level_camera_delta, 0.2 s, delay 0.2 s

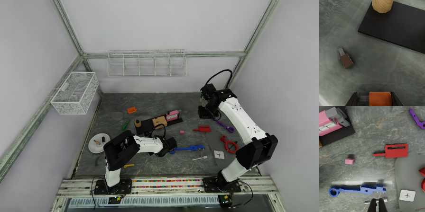R 273 640 445, 1 97 23, 100 -1 0, 4. L -57 833 360, -40 72 57, 78 -5 62, 41. Camera 871, 1 77 64, 100 -1 0

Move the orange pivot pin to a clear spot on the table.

R500500500500500500501 L522507518518514518488
